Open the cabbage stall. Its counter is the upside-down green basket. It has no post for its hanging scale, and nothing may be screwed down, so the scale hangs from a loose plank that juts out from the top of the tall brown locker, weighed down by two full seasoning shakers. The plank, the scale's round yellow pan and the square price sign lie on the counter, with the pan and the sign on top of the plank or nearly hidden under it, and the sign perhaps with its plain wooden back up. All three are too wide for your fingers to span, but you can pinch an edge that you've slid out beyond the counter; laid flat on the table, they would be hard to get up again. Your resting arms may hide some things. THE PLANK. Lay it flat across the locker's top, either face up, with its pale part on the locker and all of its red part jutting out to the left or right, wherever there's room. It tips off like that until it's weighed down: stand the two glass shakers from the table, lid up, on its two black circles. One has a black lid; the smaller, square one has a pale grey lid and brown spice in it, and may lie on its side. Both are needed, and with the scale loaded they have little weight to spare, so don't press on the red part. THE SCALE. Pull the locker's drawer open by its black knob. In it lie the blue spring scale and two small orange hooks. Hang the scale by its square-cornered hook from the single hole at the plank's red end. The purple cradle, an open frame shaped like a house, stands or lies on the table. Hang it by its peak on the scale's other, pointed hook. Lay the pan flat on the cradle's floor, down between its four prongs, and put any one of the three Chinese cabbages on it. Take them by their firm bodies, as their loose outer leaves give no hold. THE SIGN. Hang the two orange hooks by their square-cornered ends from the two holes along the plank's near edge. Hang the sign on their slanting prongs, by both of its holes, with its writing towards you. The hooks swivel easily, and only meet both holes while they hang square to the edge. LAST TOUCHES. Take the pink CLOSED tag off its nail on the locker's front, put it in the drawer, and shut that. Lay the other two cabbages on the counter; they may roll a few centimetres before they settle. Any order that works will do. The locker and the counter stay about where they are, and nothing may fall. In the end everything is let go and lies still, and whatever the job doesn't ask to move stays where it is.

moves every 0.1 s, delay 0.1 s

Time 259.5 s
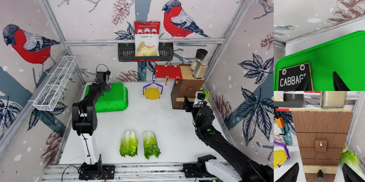C549 R583659374507507600600500493079 L430684426490570571596527488039

L473496509493491482500
L477495509494492483500
L475496510495491484500
L477498509496492485500
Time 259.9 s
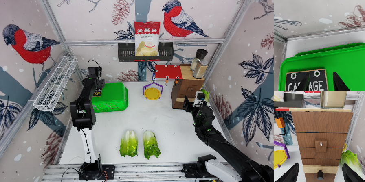C549 R583659374507507600600500493079 L418683432493573568599511498039

L481497510497493487500
L485503508499495490500
L489507506500497493500
L494508505500498495500
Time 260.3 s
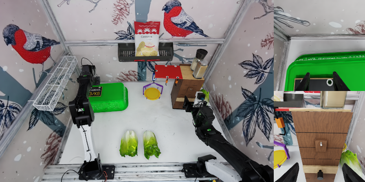C549 R583659374507507600600500493079 L411684435495574568600503504039

L499508505501499497500
L501506504
L502503502501500498500
L502504500
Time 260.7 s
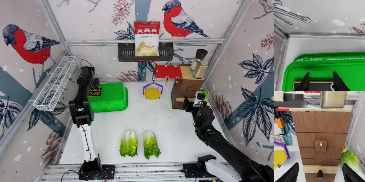C549 R583659374507507600600500493079 L410688436495574567600502505039

L502505500
L502507499
L502508498
L502503499
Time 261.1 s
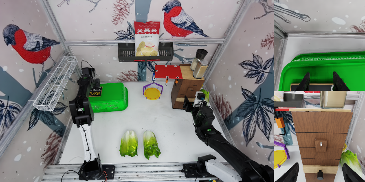C549 R583659374507507600600500493079 L410691436496574567600501505039

L501498500
L501494500
L501494500
L501495499
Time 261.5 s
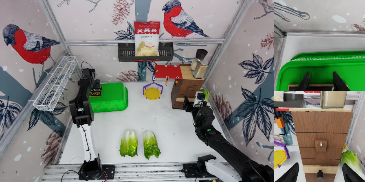C549 R583659374507507600600500493079 L410691436496574567600501505039

L501495499
L501495499
L501496499
L501496499
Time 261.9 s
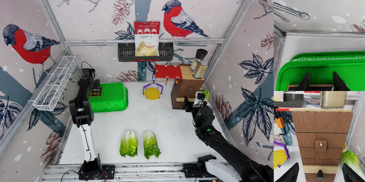C549 R583659374507507600600500493079 L410691436497574567600500505039

L501496499
L501496499
L501496499
L500496499
L500496499
L500496499
L501496499
L500496500
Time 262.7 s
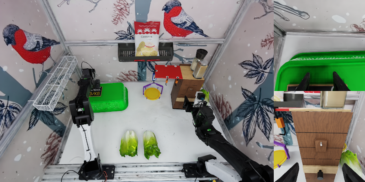C549 R583659374507507600600500493079 L411692436497574567600500505039

L500496500
L489493498501491501461
L477491497502483502461
L466489494503476502483
L459488492504471503500
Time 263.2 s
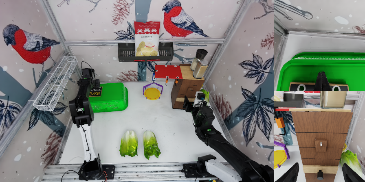C549 R583659374507507600600500493079 L408690435491574567599499514000

L455491491505469503500
L454493492505468503500
L454497492505468503500
L454501492505467503500
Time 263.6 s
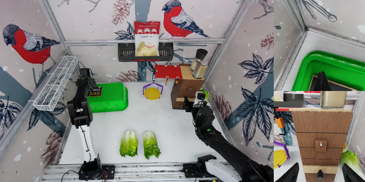C549 R583659374507507600600500493079 L395688432469572562590500545000

L455504494506469504500
L456507496506470504500
L467514501505479504500
L477522505503487503500
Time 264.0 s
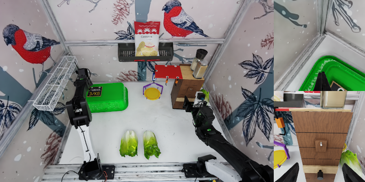C549 R583659374507507600600500493079 L386686430455568557577499563000

L486532505500493502500
L491540504498495502500
L498541501496496501500
L503540500495497501500
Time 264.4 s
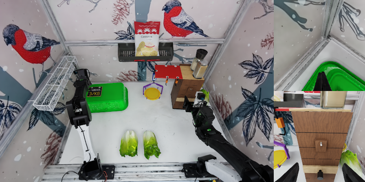C549 R583659374507507600600500493079 L384689431452567557575497566000

L508534502495497501500
L510528505496497502500
L512526507496498502500
L514525509496498502500
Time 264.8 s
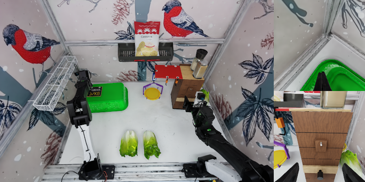C549 R583659374507507600600500493079 L386692431452568556574498567000

L512523509496498502500
L511520509497497502500
L509518508497498502500
L508518507496498502500
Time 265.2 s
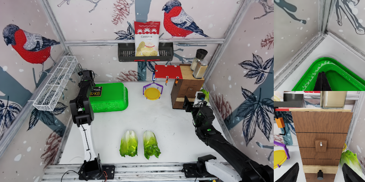C549 R583659374507507600600500493079 L391693434452567556575497566000

L499517504495498502500
L491516500494497502500
L491508499494498502500
L495500500495500502500
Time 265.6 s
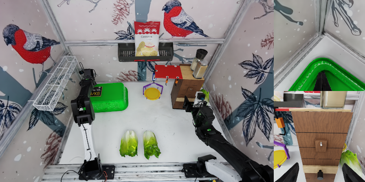C549 R583659374507507600600500493079 L392690435453568556575497566000

L505498504496507502500
L514501508496514502500
L523506508495522502500
L529504508496526502500
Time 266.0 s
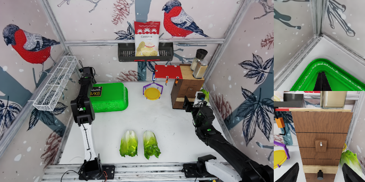C549 R583659374507507600600500493079 L394688436458568559581499559000

L533501506496529502500
L534494507498530502500
L534490508500530502500
L535490508500530501500
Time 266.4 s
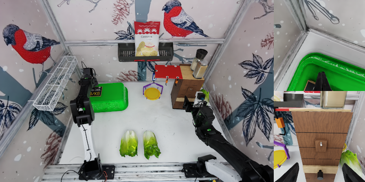C549 R583659374507507600600500493079 L402689436475572565593500536000

L535493507500530501500
L533495506499528501500
L526495504500522501500
L522493507501519502500
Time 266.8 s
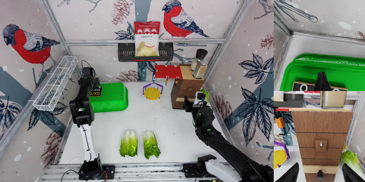C549 R583659374507507600600500493079 L410688437492573568599499512000

L519493508502517502500
L515494509502513502500
L511503507501509502500
L507513504499505501500
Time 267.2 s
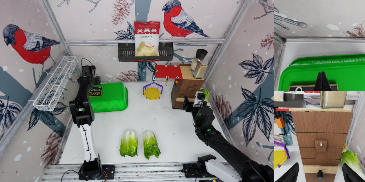C549 R583659374507507600600500493079 L413684438500571571600500501000

L505519503498503501500
L504522503
L503525503
L503522504
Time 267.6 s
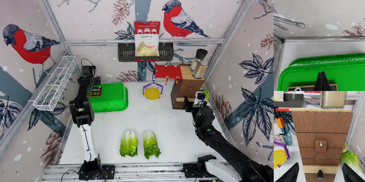C549 R583659374507507600600500493079 L414686438500572570600500500000

L503517505
L504513506
L503513505
L503514505
